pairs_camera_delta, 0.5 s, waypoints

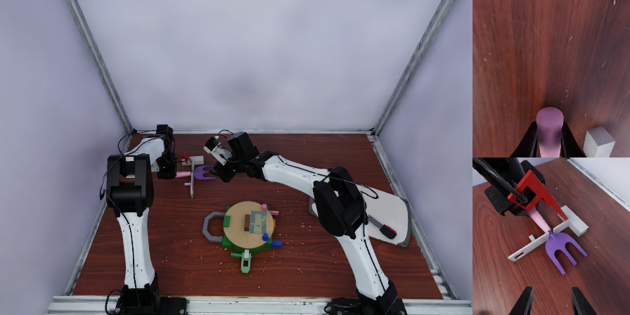R -73 37 938, -66 11 75, 52 -65 56, 35. L -264 67 1055, -6 46 89, -9 -89 45, 24. Camera 862, -2 -66 -75

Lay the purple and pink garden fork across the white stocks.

R: position x=+0 y=+0 z=+0 rotation rx=-0.1 ry=-0.3 rz=+0.0 grip=-1 | L: position x=+1 y=-2 z=+2 rotation rx=+0.5 ry=+0.0 rz=-0.4 grip=-24
